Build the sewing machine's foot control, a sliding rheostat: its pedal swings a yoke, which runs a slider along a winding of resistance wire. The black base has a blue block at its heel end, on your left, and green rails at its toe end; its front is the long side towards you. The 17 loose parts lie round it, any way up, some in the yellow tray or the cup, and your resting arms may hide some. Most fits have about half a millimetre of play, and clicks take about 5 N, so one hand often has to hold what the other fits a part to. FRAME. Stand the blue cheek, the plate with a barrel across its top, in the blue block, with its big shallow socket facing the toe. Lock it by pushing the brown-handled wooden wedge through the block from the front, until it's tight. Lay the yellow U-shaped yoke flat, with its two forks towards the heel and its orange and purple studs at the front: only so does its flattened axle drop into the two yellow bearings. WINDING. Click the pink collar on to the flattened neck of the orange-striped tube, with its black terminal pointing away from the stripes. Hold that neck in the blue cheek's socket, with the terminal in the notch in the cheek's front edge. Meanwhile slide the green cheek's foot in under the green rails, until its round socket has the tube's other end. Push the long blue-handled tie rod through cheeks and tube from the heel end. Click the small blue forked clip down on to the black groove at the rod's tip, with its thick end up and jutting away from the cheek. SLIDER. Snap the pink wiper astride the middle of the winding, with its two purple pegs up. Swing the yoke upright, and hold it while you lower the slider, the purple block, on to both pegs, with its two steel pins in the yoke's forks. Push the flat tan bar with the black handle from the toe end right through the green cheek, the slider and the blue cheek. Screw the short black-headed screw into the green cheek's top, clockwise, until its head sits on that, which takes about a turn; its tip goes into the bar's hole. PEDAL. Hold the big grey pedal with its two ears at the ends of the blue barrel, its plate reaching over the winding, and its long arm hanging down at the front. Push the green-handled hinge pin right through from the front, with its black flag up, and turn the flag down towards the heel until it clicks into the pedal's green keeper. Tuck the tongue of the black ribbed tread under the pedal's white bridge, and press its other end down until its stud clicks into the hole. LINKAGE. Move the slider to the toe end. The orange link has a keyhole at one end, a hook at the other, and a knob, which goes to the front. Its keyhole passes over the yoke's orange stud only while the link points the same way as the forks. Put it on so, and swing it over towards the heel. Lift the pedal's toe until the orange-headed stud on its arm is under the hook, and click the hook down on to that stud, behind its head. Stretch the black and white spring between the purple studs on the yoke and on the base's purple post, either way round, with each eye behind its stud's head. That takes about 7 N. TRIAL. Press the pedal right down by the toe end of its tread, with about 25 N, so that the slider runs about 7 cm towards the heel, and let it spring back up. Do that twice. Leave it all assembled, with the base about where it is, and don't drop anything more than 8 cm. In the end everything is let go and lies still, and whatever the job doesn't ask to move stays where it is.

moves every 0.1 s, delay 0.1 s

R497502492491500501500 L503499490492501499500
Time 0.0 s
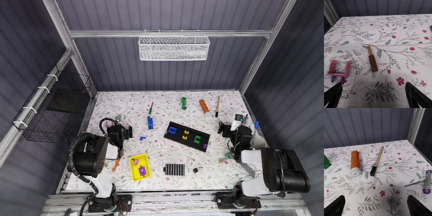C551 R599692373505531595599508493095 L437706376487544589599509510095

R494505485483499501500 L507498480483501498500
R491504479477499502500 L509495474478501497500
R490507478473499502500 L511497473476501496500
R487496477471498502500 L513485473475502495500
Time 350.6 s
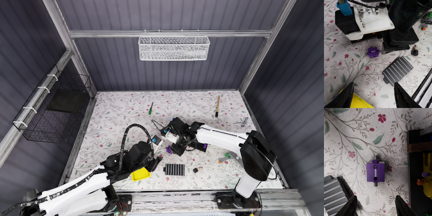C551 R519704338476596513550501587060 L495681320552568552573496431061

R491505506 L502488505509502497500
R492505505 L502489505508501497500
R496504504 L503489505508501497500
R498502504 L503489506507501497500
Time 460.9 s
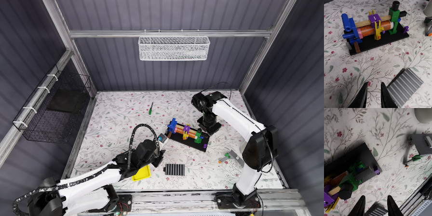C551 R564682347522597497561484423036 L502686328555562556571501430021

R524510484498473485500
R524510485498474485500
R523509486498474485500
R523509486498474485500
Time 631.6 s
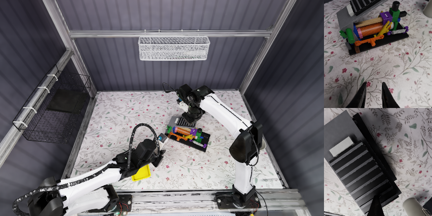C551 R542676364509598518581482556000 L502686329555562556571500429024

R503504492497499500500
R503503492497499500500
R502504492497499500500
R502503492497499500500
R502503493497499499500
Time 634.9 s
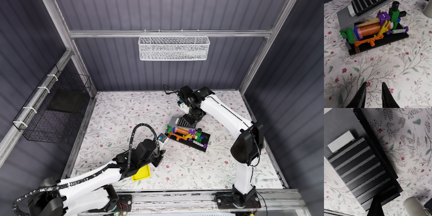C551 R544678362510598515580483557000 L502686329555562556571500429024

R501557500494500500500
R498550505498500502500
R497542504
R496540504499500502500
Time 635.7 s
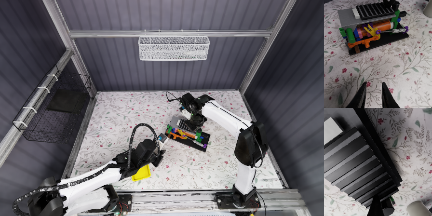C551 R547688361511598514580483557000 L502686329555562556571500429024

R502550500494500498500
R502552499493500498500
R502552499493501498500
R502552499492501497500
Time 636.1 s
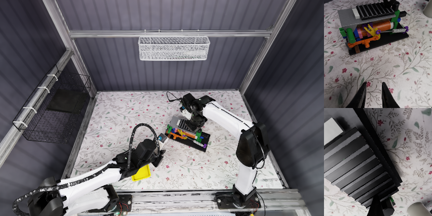C551 R547688361509598516580483557000 L502686329555562556571500429024

R502552499492500497500
R502552499492501497500
R502552499492501497500
R502552499492501497500
R502552499492501497500
R502552499492501497500
R502552499492501497500
R502552499492501497500
R502552499492501497500
R502552499492501497500
R502552499492501497500
R502552499492501497500
R500500500500500500500
hold
R499501501
R499504501
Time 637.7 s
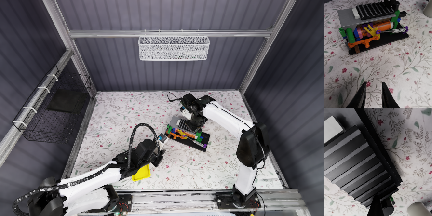C551 R547688360509598515580483557000 L502686329555562556571500429024

R498504503
R498505503
R498505503
R498505503
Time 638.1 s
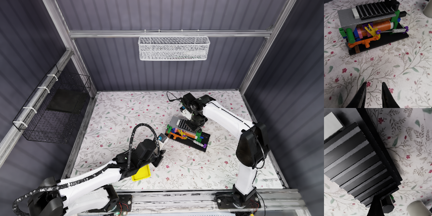C551 R547688360510598514580484557000 L502686329555562556571500429024

R497488500499500498500
R496471497498500497500
R489455506502500499500
R481444518509500503500
R487447526520499510540
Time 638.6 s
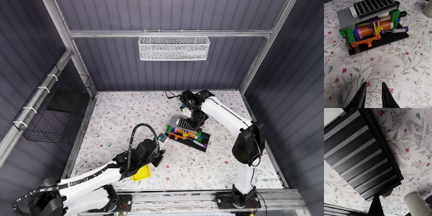C551 R547680359514599508579484559000 L502686329555562556571500429024

R499455528527499513540
R515458523533499516533
R520449527539499520509
R515447531540500520505
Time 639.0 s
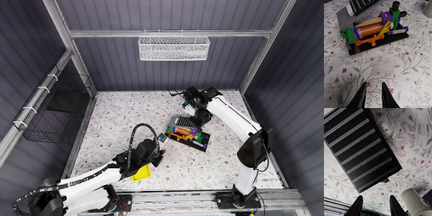C551 R552674355510599513579484559045 L502686329555562556571500429024

R505450534537500518500
R497459535531500514500
R494467533526500512500
R494468531525500511500
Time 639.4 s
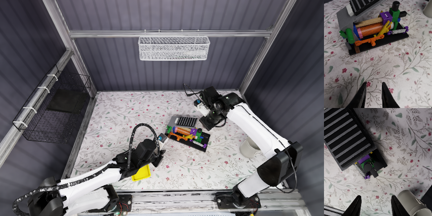C551 R559668355502596528581482555048 L502686329555562556571500429024

R496465529525501510500
R496462528525501510500
R496461528525501510500
R497463528524501510500
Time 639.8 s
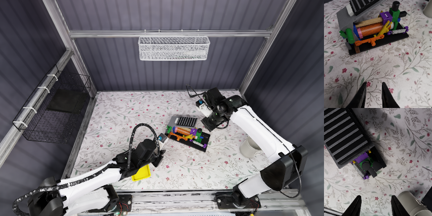C551 R561668354500595531582482555048 L502686329555562556571500429024

R496465528524501509500
R493465529523501509500
R491466530523500509500
R490466531522501508500
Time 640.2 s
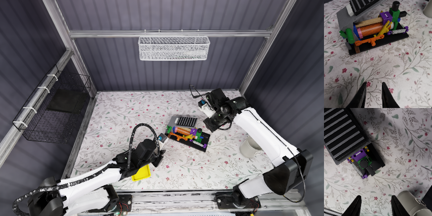C551 R563667353499595532582482554048 L502686329555562556571500429024

R490466531522501508500
R490465530522501508500
R490467529521501508500
R491472527518501507500
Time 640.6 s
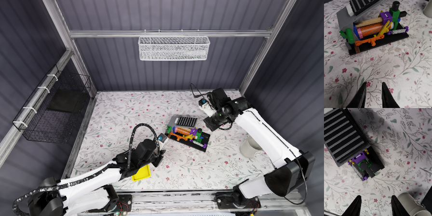C551 R563665354497593537582482554048 L502686329555562556571500429024

R491479525514501505500
R492485523511501504500
R494489519509501503500
R495494514506500502500
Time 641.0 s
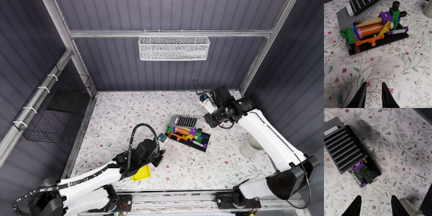C551 R561660358493589546583480551048 L502686329555562556571500429024

R497498509504500501500
R498500505
R499502502
R500503500
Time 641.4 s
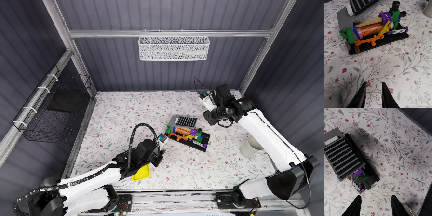C551 R560658361492586551584479550048 L502686329555562556571500429024

R500504499
R500504498
R500504498
R501503498
R501503498
R500503498
R501503498
R501503498
R500503498
R500502499
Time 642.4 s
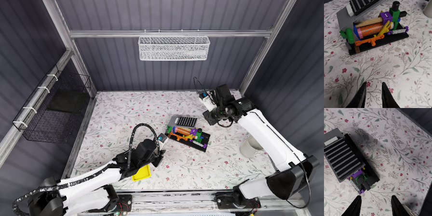C551 R560658361492586551584478550048 L502686329555562556571500429024

hold
hold
hold
hold
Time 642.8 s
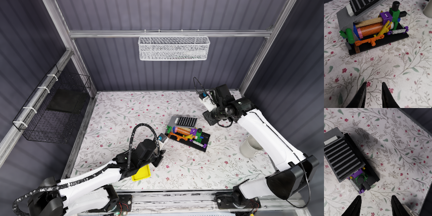C551 R560659361492586550584478550048 L502686329555562556571500429024

hold
hold
hold
hold
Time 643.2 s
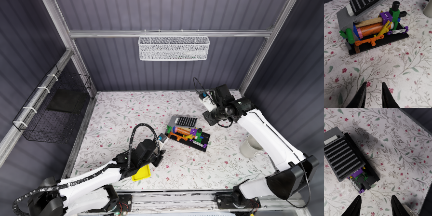C551 R560659361492586550584478550048 L502686329555562556571500429024

done
